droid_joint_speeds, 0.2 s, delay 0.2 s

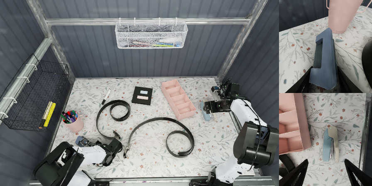R joints -16 97 72 -40 -11 -21, 395 -387 110, 46 7 -89, 13 -99 -1, 92. L joints -36 83 18 -28 -57 -94, 198 331 14, 49 67 -55, 82 -58 2, 58. Camera -111 44 898, 62 0 -78, -1 -100 -1

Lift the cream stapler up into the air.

[-0.03, 0.29, -0.11, 0.39, -0.03, -0.06, 0.00, -0.12, -0.13, 0.14, -0.44, 0.01, -0.23, 0.10]
